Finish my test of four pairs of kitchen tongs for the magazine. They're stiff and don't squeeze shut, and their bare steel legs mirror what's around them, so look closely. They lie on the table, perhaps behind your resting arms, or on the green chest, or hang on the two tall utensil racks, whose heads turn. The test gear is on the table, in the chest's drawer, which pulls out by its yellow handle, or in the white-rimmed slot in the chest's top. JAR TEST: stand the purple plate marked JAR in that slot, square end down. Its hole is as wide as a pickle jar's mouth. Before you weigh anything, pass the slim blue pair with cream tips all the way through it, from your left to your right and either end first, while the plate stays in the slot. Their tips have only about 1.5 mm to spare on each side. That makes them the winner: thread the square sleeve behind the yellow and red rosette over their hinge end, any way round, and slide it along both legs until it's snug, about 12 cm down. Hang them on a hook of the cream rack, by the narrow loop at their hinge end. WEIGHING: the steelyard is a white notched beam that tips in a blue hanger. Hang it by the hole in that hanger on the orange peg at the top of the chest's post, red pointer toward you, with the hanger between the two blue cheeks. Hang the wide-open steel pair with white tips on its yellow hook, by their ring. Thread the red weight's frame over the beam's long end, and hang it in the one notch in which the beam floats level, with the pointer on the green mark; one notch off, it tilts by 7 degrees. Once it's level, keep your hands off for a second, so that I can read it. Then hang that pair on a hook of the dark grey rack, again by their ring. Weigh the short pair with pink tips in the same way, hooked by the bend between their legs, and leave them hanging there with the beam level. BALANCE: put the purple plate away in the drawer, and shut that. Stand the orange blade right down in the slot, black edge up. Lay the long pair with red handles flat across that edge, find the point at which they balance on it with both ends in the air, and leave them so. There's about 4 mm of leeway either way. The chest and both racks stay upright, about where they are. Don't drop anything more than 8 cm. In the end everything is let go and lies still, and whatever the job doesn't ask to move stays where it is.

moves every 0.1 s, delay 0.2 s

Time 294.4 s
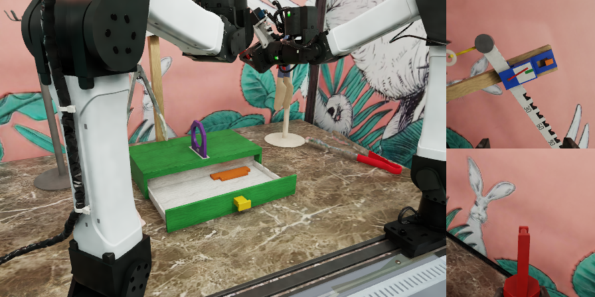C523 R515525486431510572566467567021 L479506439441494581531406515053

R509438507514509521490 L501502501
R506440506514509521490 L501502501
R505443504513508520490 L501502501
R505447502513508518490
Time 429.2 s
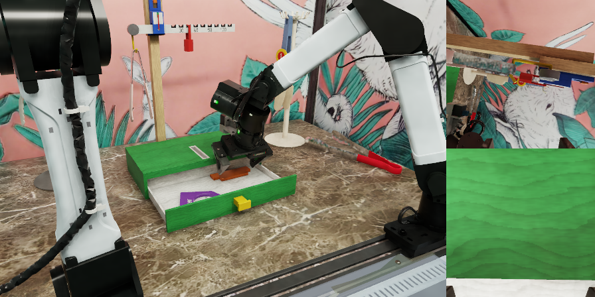C523 R509592440479591536589503545093 L440513432550518585501402521048

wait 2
R499504502
R498508504
R498510504
R498510504
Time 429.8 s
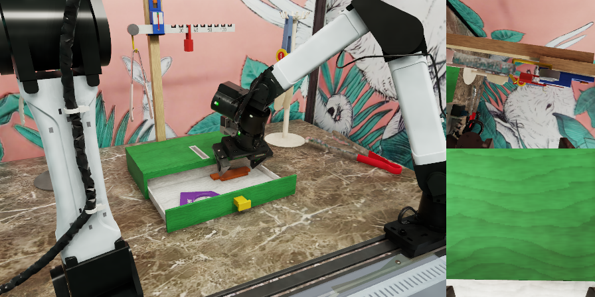C523 R509594440479591536589502545093 L440513432550518585501402521048

R497507504
R497506504
R497506504
R497507504
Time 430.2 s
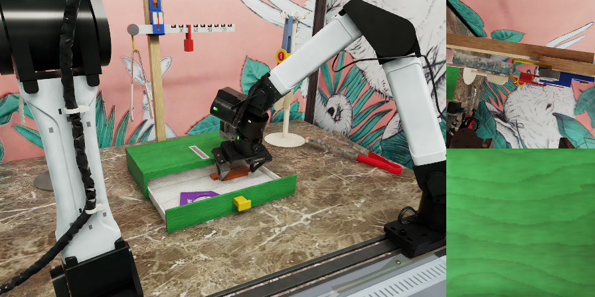C523 R509597441480591536589502545093 L440513432550518585501402521048

R498505502
R498502501
hold
hold
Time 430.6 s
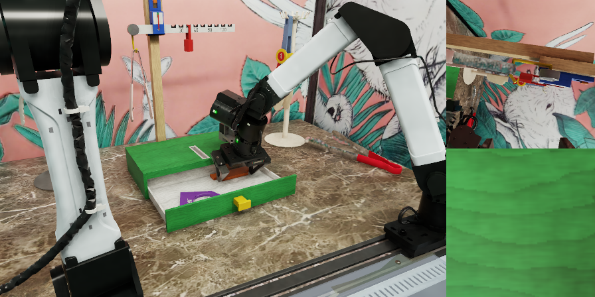C523 R509599442479591536589502545093 L440513432550518585501402521048

R499501500501500500460
R499501500501500500460
R500501500500500500460
R500501500500500500460
